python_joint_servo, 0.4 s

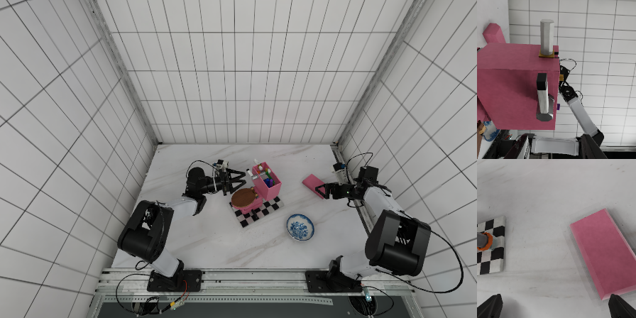R joints -23 86 55 -32 -41 -26, 349 -333 123, 56 47 -68, 34 -88 -33, 92. L joints -19 92 40 55 58 -95, 323 44 235, 23 -97 3, 4 4 100, 46. Camera -119 57 882, 64 1 -76, 0 -100 0
right.servo_j([-0.404, 1.508, 0.955, -0.561, -0.710, -0.460])
right.gripper.move(0.092)
left.servo_j([-0.327, 1.600, 0.690, 0.969, 1.005, -1.666])
left.gripper.move(0.046)

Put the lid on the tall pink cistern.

right.servo_j([-0.515, 1.690, 0.888, -0.224, -0.889, -0.778])
right.gripper.move(0.093)
